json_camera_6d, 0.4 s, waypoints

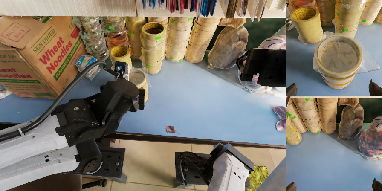R 272 -76 338, 9 -37 92, 100 5 -7, 92. L -54 -23 513, 17 -45 88, 98 12 -13, 92. Camera 552, -4 -56 -83
{"right": {"position": [0.272, -0.076, 0.338], "rotation": [0.017, -0.926, -0.377, 0.996, 0.048, -0.074], "gripper": 0.092}, "left": {"position": [-0.054, -0.023, 0.513], "rotation": [0.047, -0.884, -0.465, 0.985, 0.119, -0.126], "gripper": 0.092}}

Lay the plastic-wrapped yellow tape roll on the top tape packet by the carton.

{"right": {"position": [0.272, -0.076, 0.338], "rotation": [0.017, -0.926, -0.377, 0.996, 0.048, -0.074], "gripper": 0.092}, "left": {"position": [-0.036, -0.056, 0.551], "rotation": [0.052, -0.884, -0.464, 0.981, 0.132, -0.140], "gripper": 0.092}}
